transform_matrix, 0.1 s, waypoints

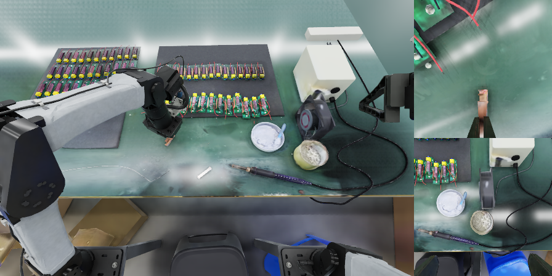R 279 -352 304, 46 0 -89, -1 -100 0, 92. L 368 111 36, 3 -1 -100, -48 -88 0, 6. Camera 85 -27 573, 44 2 -90, 0 -100 -2
right matrix: 0.885 -0.005 0.465 0.279 -0.005 -1.000 -0.001 -0.352 0.465 -0.002 -0.885 0.304; gripper: 0.092
left matrix: 0.879 -0.475 0.028 0.368 -0.475 -0.880 -0.015 0.111 0.032 0.000 -0.999 0.036; gripper: 0.006

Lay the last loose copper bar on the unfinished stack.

right matrix: 0.885 -0.005 0.466 0.279 -0.006 -1.000 0.000 -0.352 0.466 -0.003 -0.885 0.305
left matrix: 0.883 -0.470 -0.005 0.363 -0.470 -0.883 0.004 0.113 -0.007 -0.002 -1.000 0.023; gripper: 0.000
